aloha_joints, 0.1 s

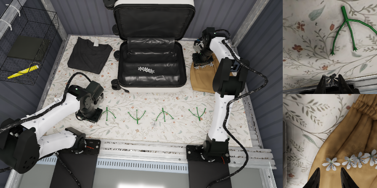R joints 1 135 116 -62 -2 -14, 498 -296 56, 17 3 -99, 25 -97 1, 34. L joints -24 63 34 -61 -1 -9, 129 251 57, -1 2 -100, -27 -96 -2, 22. Camera -144 1 862, 47 2 -88, 6 -100 0
[-0.421, 1.105, 0.586, -1.073, -0.018, -0.149, 0.23, 0.015, 2.362, 2.029, -1.076, -0.027, -0.240, 0.37]

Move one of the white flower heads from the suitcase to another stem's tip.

[-0.423, 1.092, 0.560, -1.063, 0.002, -0.150, 0.20, 0.004, 2.371, 2.036, -1.072, -0.056, -0.255, 0.37]
